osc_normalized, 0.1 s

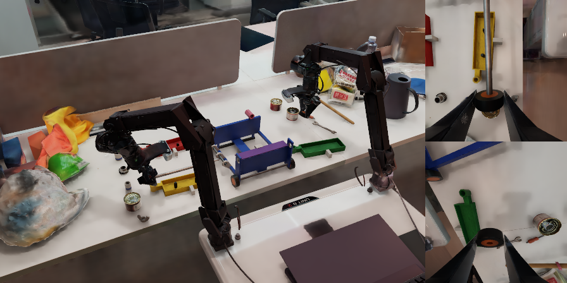R 358 -225 119, -11 9 -99, 97 -22 -13, 43. L 242 434 109, 6 -39 -92, -100 -1 -6, 44. Camera -663 619 930, 73 -32 -60, -40 -92 0

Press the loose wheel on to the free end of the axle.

[-0.045, 0.020, 0.028, 0.077, 0.008, 0.002, 0.37, -0.094, -0.037, 0.015, -0.007, -0.016, 0.016, 0.35]
